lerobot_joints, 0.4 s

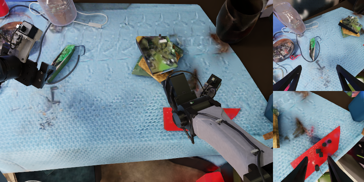R joints 22 87 50 -36 32 54, 312 -194 72, 42 -39 -82, -62 -78 6, 51. L joints 16 92 73 -37 31 36, 410 260 171, 59 -36 -72, -50 -87 2, 91. Camera -2 6 847, 44 -2 -90, 0 -100 2
{"right_j1.pos": 21.9, "right_j2.pos": 87.3, "right_j3.pos": 50.3, "right_j4.pos": -35.5, "right_j5.pos": 32.3, "right_j6.pos": 54.3, "right_grip.pos": 56, "left_j1.pos": 16.0, "left_j2.pos": 92.1, "left_j3.pos": 72.7, "left_j4.pos": -36.5, "left_j5.pos": 31.0, "left_j6.pos": 35.5, "left_grip.pos": 99}

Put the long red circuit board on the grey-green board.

{"right_j1.pos": 22.2, "right_j2.pos": 85.9, "right_j3.pos": 46.5, "right_j4.pos": -29.9, "right_j5.pos": 35.6, "right_j6.pos": 56.8, "right_grip.pos": 55, "left_j1.pos": 16.0, "left_j2.pos": 92.1, "left_j3.pos": 72.7, "left_j4.pos": -36.5, "left_j5.pos": 31.0, "left_j6.pos": 35.5, "left_grip.pos": 100}
